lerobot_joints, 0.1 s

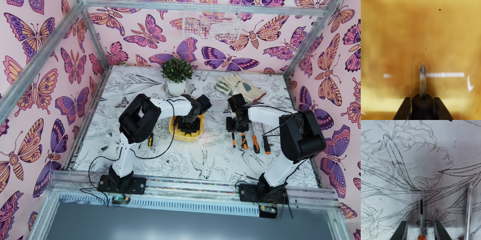R joints 21 97 55 -35 5 20, 311 -202 18, 23 -1 -97, 0 -100 1, 29. L joints -46 117 84 -51 -4 -45, 285 28 21, 10 0 -100, -2 -100 0, 25. Camera -198 48 854, 55 2 -84, 6 -100 1
{"right_j1.pos": 20.9, "right_j2.pos": 96.8, "right_j3.pos": 54.8, "right_j4.pos": -35.5, "right_j5.pos": 5.4, "right_j6.pos": 20.4, "right_grip.pos": 33, "left_j1.pos": -45.7, "left_j2.pos": 117.2, "left_j3.pos": 83.7, "left_j4.pos": -51.4, "left_j5.pos": -3.8, "left_j6.pos": -44.9, "left_grip.pos": 28}

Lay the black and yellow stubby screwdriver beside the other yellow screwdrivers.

{"right_j1.pos": 20.8, "right_j2.pos": 96.5, "right_j3.pos": 55.1, "right_j4.pos": -35.9, "right_j5.pos": 5.3, "right_j6.pos": 20.3, "right_grip.pos": 34, "left_j1.pos": -45.7, "left_j2.pos": 117.2, "left_j3.pos": 83.7, "left_j4.pos": -51.4, "left_j5.pos": -3.8, "left_j6.pos": -44.9, "left_grip.pos": 0}
